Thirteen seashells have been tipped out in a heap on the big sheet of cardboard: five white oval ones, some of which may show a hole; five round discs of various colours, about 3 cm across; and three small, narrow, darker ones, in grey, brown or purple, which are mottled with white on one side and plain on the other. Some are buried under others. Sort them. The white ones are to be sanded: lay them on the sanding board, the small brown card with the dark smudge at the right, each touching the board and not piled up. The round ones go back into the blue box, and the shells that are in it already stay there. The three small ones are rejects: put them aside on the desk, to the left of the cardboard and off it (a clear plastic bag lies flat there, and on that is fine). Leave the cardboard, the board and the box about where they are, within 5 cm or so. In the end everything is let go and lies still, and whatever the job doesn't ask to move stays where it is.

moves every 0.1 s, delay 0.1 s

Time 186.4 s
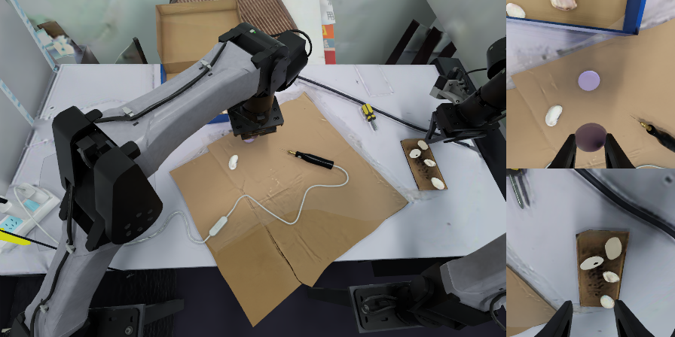C565 R613621326500600501600500508042 L502622329498599516596497528028

L463485527503509498500
L468481523504511497500
L471475523505511496500
L471474522505512495500
L472473522505511495500
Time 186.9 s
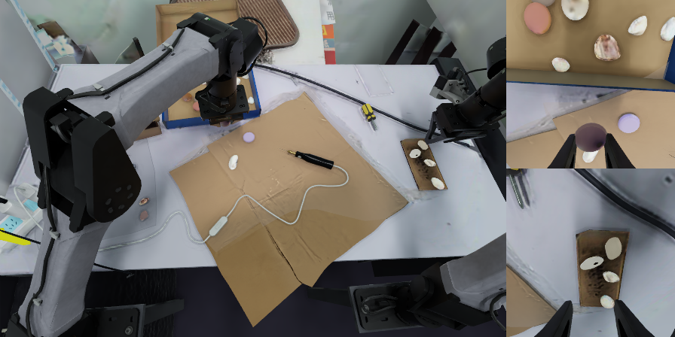C565 R613621326500600501600500508042 L485625340496599516597500523028

L470473522504511495500
L470473523504511495500
L473472523505512494500
R485500499500501500495 L474475524505512495500
R470500499500501500495 L474481521504512496500
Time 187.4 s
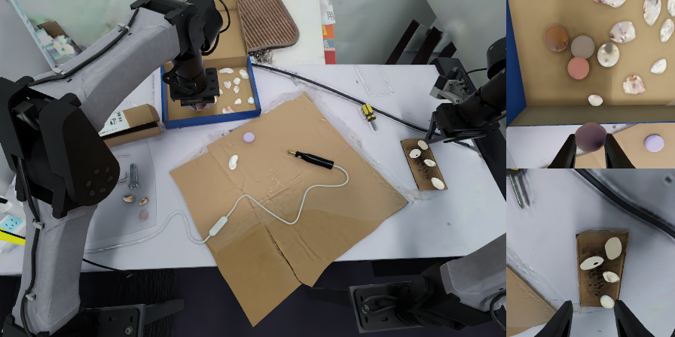C565 R613622326500600501600500508041 L470622350498598519599498516028

R458499498500502500500 L475485522504512496500
R467492502502502500500 L484493513502510496500
R469486503505504499500 L487509510499510497500
R468483503506505499500 L489519509498510497500
R460484501506506499500 L488527512498510497500
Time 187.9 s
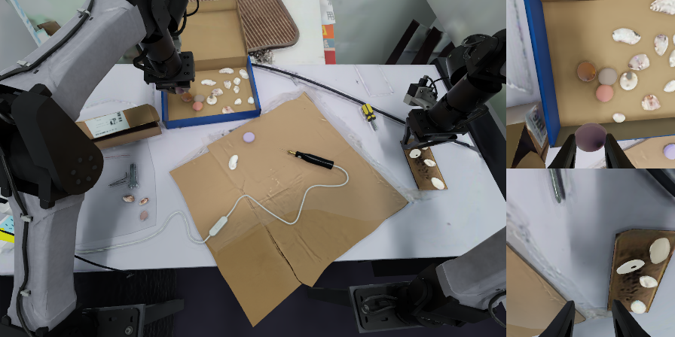C565 R599626324499600496600501508037 L459619357500597524600498508028

R469485503505504499500 L493521510499509497500
R469486502505505499500 L497525506500508497500
R467486502505505500500 L504530502501508497500
R460486500505506500500 L507537501501508496500
R469486502505504500500 L509517505504507495500
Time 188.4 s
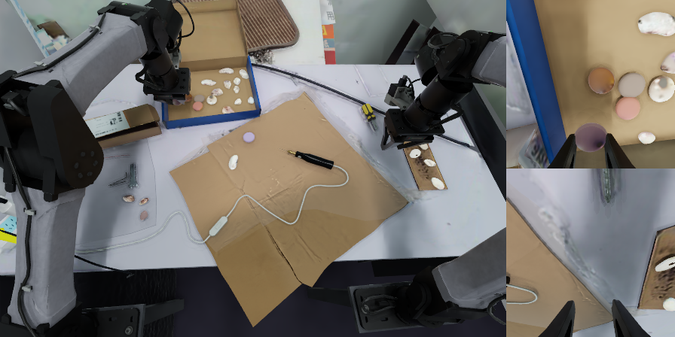C565 R585625324500600496600501505037 L454633358500598519600500502028

R469486501505505500500 L510503510507505494500
R467486501505506500500 L511499510506504494500
R460487500505506500500 L509501506505504495500
R468487501505504501500 L509497505504504495500
R469487501505505501500 L508496503503504496500
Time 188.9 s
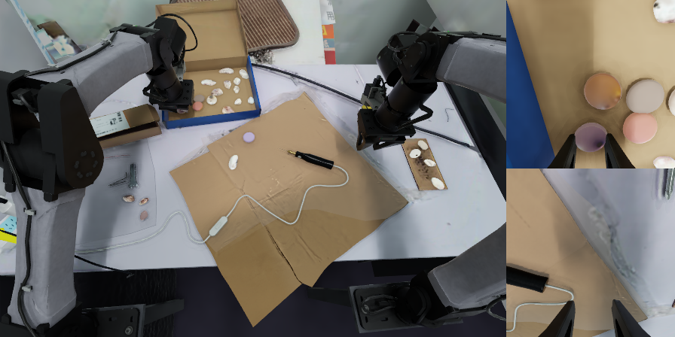C565 R570625323500600496600500503037 L454640359501598521600499500028

R467487502505505501500 L508495502502503496500
R459487502505505501500 L508495502502503496500
R467487503505504501500 L507495502502503496500
R468487505505505501500 L507495502502503496500
R466487507505506502500 L507495502502503496500
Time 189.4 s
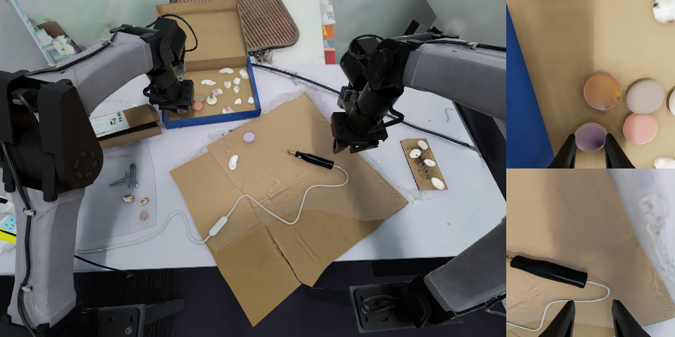C565 R557625320501600496600499501037 L454640359501598521600499500028

R458488507504506502500 L507495502502502496500
R465491505503504501500 L507495502502502496500
R465495503501504501500 L507495502502502496514
R465495501500505501500 L507495502502502496510
R458494502500506501500 L505495502502502497505
